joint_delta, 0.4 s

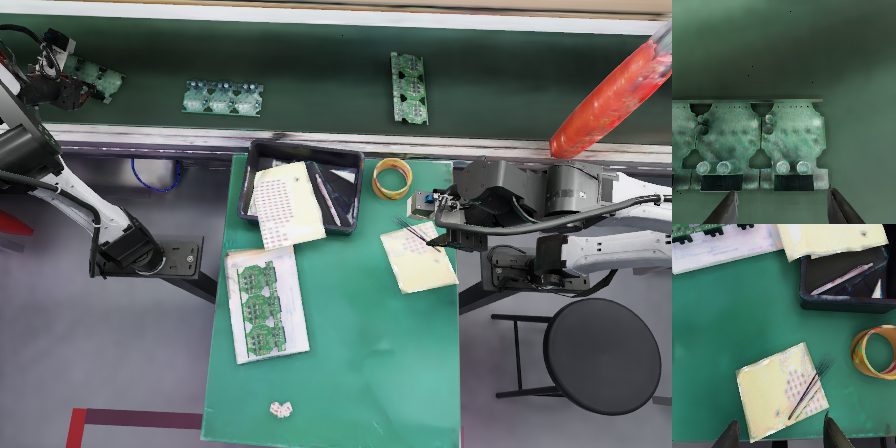R joints 81 59 59 -57 -4 -6, 30 -149 202, 2 56 -83, 100 -3 0, 47. L joints 40 105 67 -30 35 55, 369 595 75, 61 -23 -76, -37 -93 -1, 50. Camera -198 13 962, 29 1 -96, 4 -100 0

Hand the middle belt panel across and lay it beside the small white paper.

R500500500500500500501 L477540494526488469501
